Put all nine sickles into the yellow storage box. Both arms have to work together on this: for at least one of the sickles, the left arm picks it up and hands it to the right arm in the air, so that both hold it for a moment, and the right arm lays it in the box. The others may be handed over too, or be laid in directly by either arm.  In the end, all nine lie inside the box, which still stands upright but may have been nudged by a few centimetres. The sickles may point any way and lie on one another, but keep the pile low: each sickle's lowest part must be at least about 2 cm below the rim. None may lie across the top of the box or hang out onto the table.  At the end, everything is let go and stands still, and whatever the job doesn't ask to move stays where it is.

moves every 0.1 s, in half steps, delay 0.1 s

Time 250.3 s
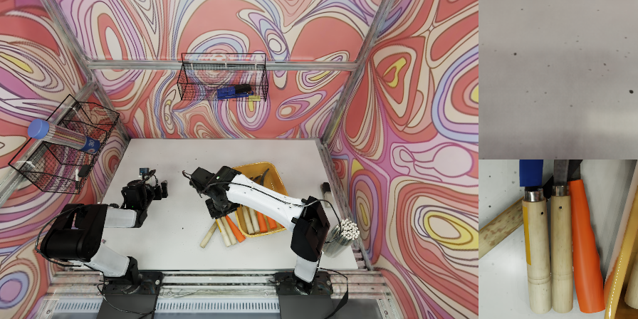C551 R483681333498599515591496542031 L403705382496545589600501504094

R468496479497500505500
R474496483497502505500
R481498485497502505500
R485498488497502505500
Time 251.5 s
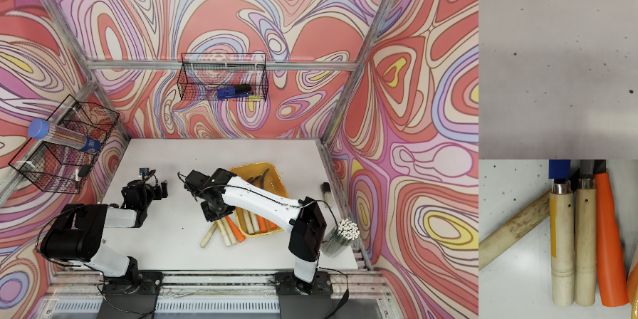C551 R479680330495599513591499542031 L403705382496545589600501504094

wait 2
R495526511
R490552522502498501500
R485578533
R483592539504498501500
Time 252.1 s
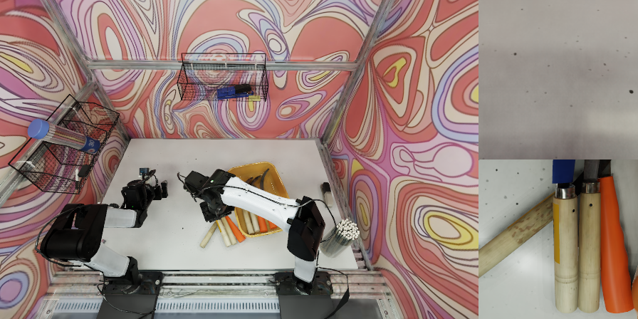C551 R478683331496599513591499542031 L403705382496545589600501504094

R481588547507498504500
R479584548509496506500
R479582548509496506500
R481578547509496506500
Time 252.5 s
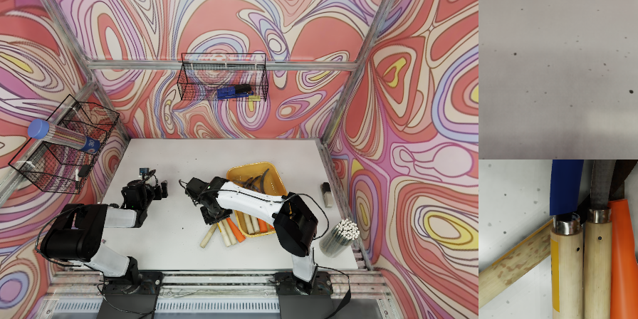C551 R476697335497599513591498542031 L403705382496545589600501504094

R488558538507496504500
R492550531507498504500
R493542527507498504500
R498546522505498503500
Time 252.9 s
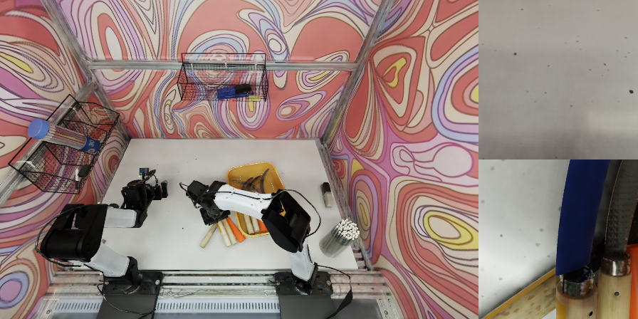C551 R473706338495599514591499542031 L403705382496545589600501504094

R503544521
R503538519
R504530518
R504528516
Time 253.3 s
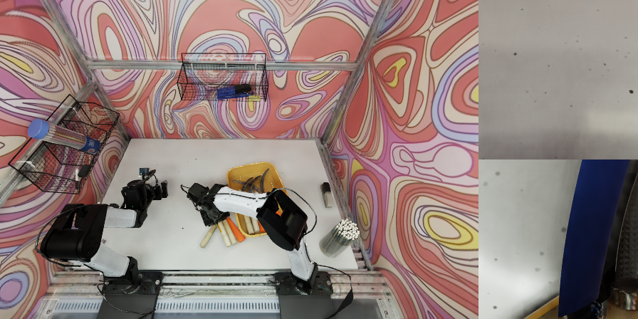C551 R473712340494599515591499542031 L403705382496545589600501504094

R507530514
R507532514
R507536514
R509536515
R507536514
R509536515
R509536515
R509536515
R509536515
R509536515
R509536515
R516514510502498499506
R523492506502498499506
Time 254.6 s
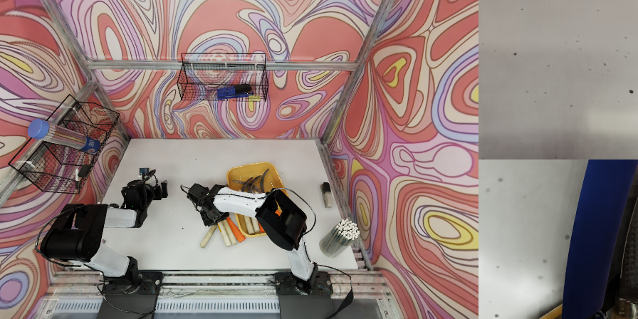C551 R472712340493599515590500543032 L403705382496545589600501504094

R523492508503498497505
R525494509
R523498508
R520504510
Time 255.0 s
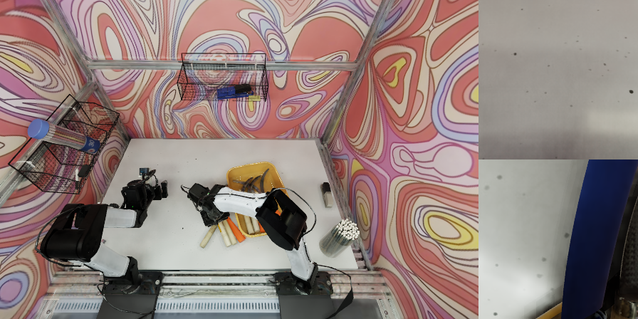C551 R472713340493599515590500543036 L403705382496545589600501504094

R518510511
R515512514
R510514515
R510518517
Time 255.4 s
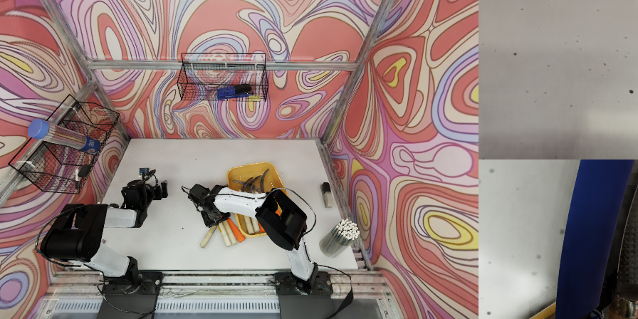C551 R473713339494599514590499543036 L403705382496545589600501504094

R510522515
R510522515
R511520513
R509518513
